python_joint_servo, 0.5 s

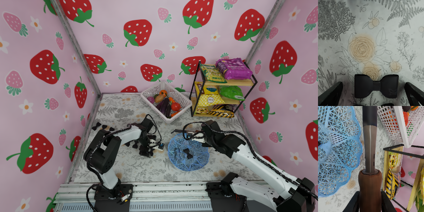R joints 34 58 46 -41 20 -59, 258 -197 165, 66 5 -75, 75 -7 66, 30. L joints -31 99 55 -40 19 78, 229 103 17, -10 -33 -94, -95 33 -2, 91. Camera -123 58 885, 63 -1 -77, -2 -100 0
right.servo_j([0.595, 1.006, 0.798, -0.713, 0.341, -1.038])
right.gripper.move(0.030)
left.servo_j([-0.533, 1.733, 0.954, -0.705, 0.329, 1.359])
left.gripper.move(0.091)

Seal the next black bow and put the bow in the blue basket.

right.servo_j([0.606, 1.015, 0.800, -0.638, 0.386, -1.050])
right.gripper.move(0.012)
left.servo_j([-0.528, 1.742, 0.942, -0.702, 0.329, 1.361])
left.gripper.move(0.053)
